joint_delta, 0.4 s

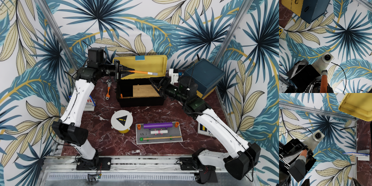R joints 32 69 68 -7 -20 73, 314 -40 389, 60 79 -14, 9 -24 -97, 47. L joints -14 96 111 -46 60 -96, 360 62 422, 19 -95 -26, 59 -10 80, 10. Camera -146 11 974, 56 2 -83, 0 -100 -2

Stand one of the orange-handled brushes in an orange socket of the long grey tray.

R501492520543507487499 L500509504504497505490
